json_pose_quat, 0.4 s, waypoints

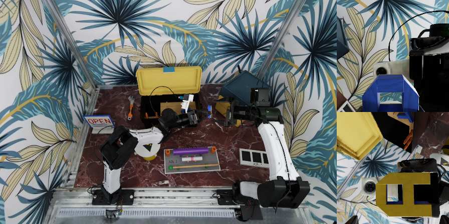R 298 -177 322, 39 81 -43, -82 9 -57, 78. L 307 -150 289, 15 -96 22, -56 9 82, 44. Camera -146 11 974, 56 2 -83, 0 -100 -2
{"right": {"position": [0.298, -0.177, 0.322], "rotation": [0.520, -0.665, 0.523, 0.117], "gripper": 0.078}, "left": {"position": [0.307, -0.150, 0.289], "rotation": [0.729, 0.613, -0.127, 0.277], "gripper": 0.044}}

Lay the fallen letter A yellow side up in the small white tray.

{"right": {"position": [0.304, -0.167, 0.309], "rotation": [0.517, -0.664, 0.528, 0.118]}, "left": {"gripper": 0.037}}
